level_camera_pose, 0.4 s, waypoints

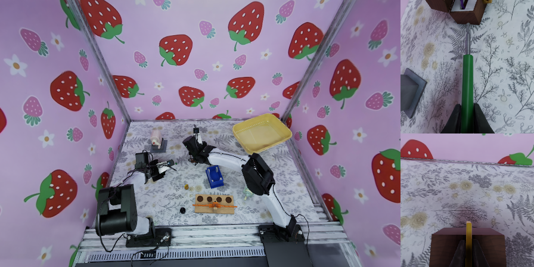R -16 797 584, -5 57 82, 100 -2 7, 6. L -199 849 452, 40 73 56, 39 42 -82, 13. Camera 911, 0 77 64, 100 0 0
R496699396495557582600498507006 L450712363540573556539542418013

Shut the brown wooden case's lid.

R494697392492526596600501508004 L450712363540573556539542418000
